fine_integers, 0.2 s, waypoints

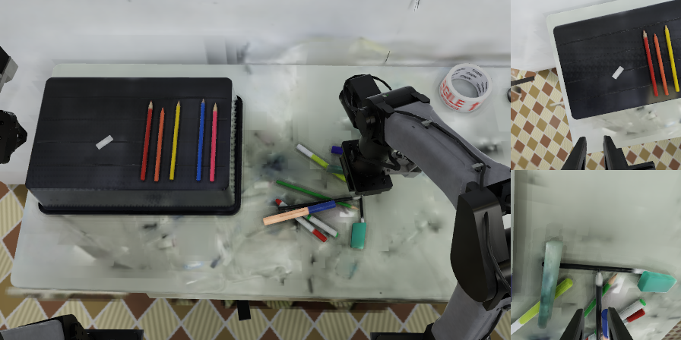R 300 -185 55, -12 4 -99, -98 -18 12, 24. L 296 356 278, 39 -9 -91, -21 -98 0, 18. Camera 9 -4 877, 37 1 -93, 1 -100 -1
29958,-18471,5467,23739,-19756,-1912,2352,29593,35567,27829,30124,-3143,6345,1801

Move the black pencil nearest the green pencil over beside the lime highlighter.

29858,-18314,4919,23662,-19559,-2110,2373,29590,35565,27834,30121,-3143,6358,1835
